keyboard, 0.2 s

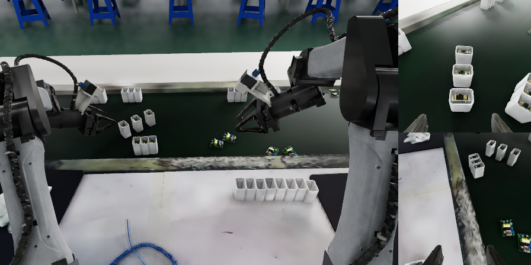R 101 413 520, -82 56 12, 19 7 98, 44. L -297 499 656, 67 46 58, 67 -4 -74, 63. Camera 573, -1 65 76, 100 1 0

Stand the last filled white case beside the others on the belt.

L> x1
